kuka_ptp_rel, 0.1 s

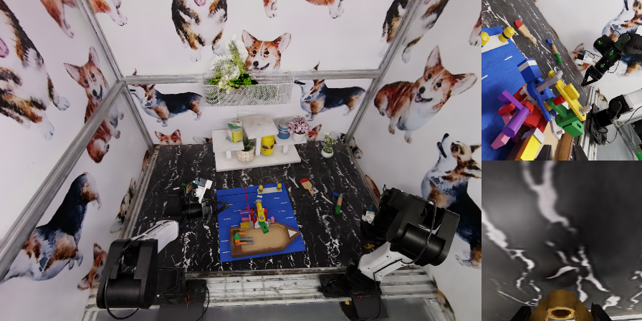R joints -38 90 47 -62 6 -22, 130 -425 32, -27 7 -96, -24 -97 0, 39. L joints -2 74 23 20 72 -24, 249 132 166, 22 -96 -16, -55 -26 79, 17. Camera -145 74 863, 66 -1 -75, -3 -100 -2

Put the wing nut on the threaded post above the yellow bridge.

R: PTP_REL {A1 3.69, A2 -2.02, A3 1.06, A4 -3.18, A5 -0.84, A6 3.49}
R: GRIP(0.0)
L: GRIP(16.0)
